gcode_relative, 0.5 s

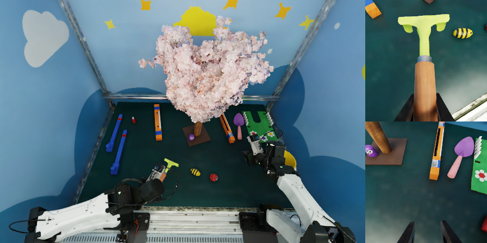R 294 -272 123, 72 25 -65, 33 -94 0, 33. L 135 163 119, 61 -30 -74, -44 -90 0, 22. Camera -126 62 870, 64 0 -77, 1 -100 1

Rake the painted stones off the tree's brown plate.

T1 G91 G1 X0.0 Y0.0 Z0.0 A0.0 B0.0 C0.0 S33.4
T2 G91 G1 X0.0 Y0.4 Z1.9 A0.3 B-0.1 C0.3 S0.0
